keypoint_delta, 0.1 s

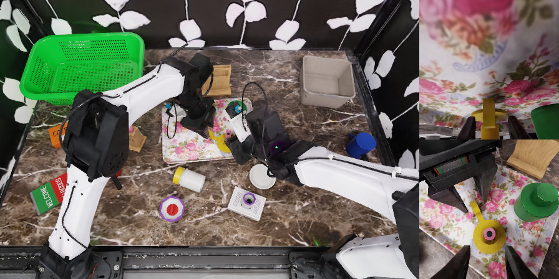R 75 636 328, -42 71 57, 81 0 59, 40. L 1 683 381, 36 92 -14, 41 -2 91, 36. Camera 719, 1 89 45, 100 -1 0

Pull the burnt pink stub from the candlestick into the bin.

R500500500503499503496499498 L503510497496501495500500503
